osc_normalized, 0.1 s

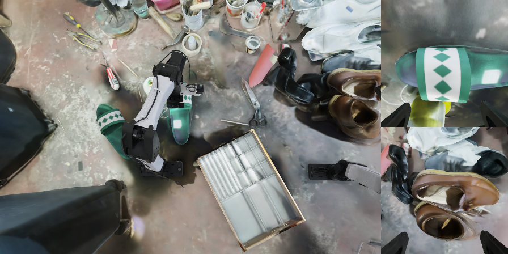R 281 -421 314, 47 1 -88, 2 -100 0, 92. L 320 294 111, -3 0 -100, -100 -5 3, 90. Camera 71 157 1011, 12 9 -99, 1 -100 -9

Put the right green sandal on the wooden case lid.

[0.000, 0.000, 0.000, 0.000, 0.000, 0.000, -1.00, -0.004, 0.000, -0.017, 0.001, 0.003, -0.005, -1.00]
